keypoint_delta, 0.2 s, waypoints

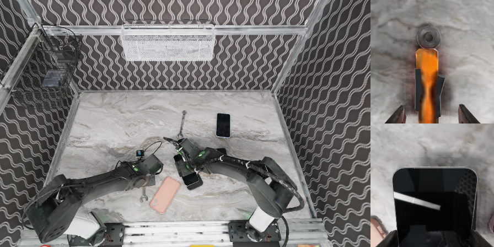R 23 896 365, -25 93 28, 90 11 43, 71. L -159 909 314, -5 94 34, 99 0 15, 55. Camera 935, 2 83 55, 100 -2 0

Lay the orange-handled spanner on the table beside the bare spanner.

R503503501509501503485500494 L496508496494503496503501498
